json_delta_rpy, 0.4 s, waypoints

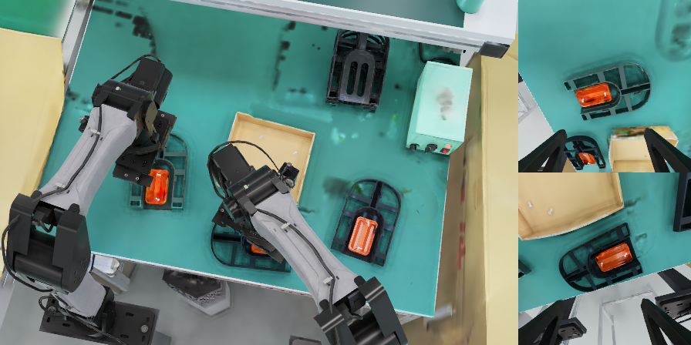R 197 -32 114, -1 0 -100, -35 -94 1, 92. L 298 187 115, -2 0 -100, 99 -13 -2, 92. Camera -41 -86 1262, 29 6 -96, 19 -98 0

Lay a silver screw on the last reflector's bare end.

{"right": {"position": {"x": 2.3, "y": 3.5, "z": 4.7}, "rotation": {"roll": 0.3, "pitch": -0.1, "yaw": 0.0}}, "left": {"position": {"x": 0.1, "y": 0.0, "z": -0.2}, "rotation": {"roll": 0.0, "pitch": 0.0, "yaw": 0.1}, "grip": 1.00}}
